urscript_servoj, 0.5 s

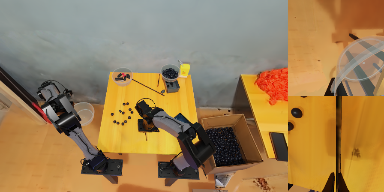R joints 40 82 47 -41 -1 33, 204 -17 60, 16 17 -97, 14 -98 -14, 7. L joints 42 113 86 -67 7 41, 270 422 67, 1 -14 -99, 3 -99 14, 3. Camera -187 -27 1000, 54 2 -84, 5 -100 0
servoj([0.6915, 1.4264, 0.8194, -0.7222, -0.0172, 0.5679]) # right
rq_move(236) # right
servoj([0.7342, 1.9794, 1.5058, -1.1709, 0.1266, 0.7097]) # left
rq_move(246) # left

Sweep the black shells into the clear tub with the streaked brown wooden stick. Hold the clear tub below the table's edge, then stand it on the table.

servoj([0.7720, 1.3237, 0.7950, -0.7365, 0.0664, 0.7711]) # right
rq_move(255) # right
servoj([0.7469, 2.1089, 1.3351, -0.8984, 0.1324, 0.7309]) # left
rq_move(255) # left
